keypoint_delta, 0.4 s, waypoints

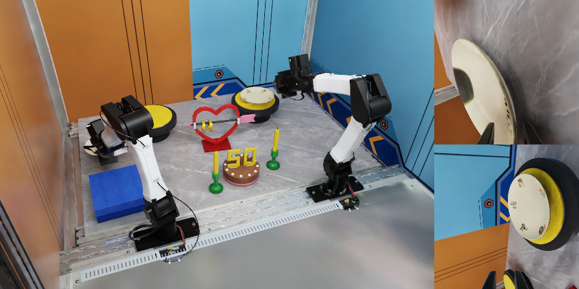R 235 698 1323, -38 46 80, 20 89 -42, 18. L -432 896 1129, -28 68 68, 25 74 -63, 28. Camera 920, 0 60 80, 100 0 0

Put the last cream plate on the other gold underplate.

R500500500501504498499496502 L499499501498497502500503496
